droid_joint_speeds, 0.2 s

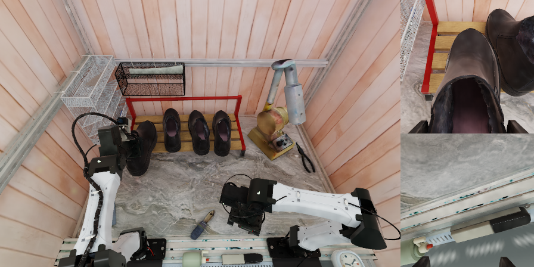R joints 71 80 64 -74 -10 93, 47 -80 131, -16 7 -98, -37 -93 0, 60. L joints 9 63 62 -36 8 3, 336 335 264, 80 -1 -60, 3 -100 5, 68. Camera -120 78 871, 64 -2 -77, -1 -100 1

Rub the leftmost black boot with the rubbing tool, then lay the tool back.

[0.00, 0.00, 0.00, 0.00, 0.00, 0.00, 0.35, 0.01, 0.02, 0.00, -0.01, 0.03, 0.02, 0.71]
